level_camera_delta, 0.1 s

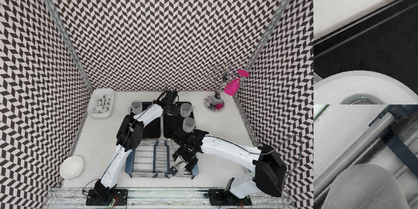R 120 796 244, -20 97 -15, -71 -4 70, 65. L 99 819 637, 32 76 57, 88 0 -48, 91. Camera 887, 0 78 63, 100 0 0

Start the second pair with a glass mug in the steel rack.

R506503496498500499459 L501497501500499500501
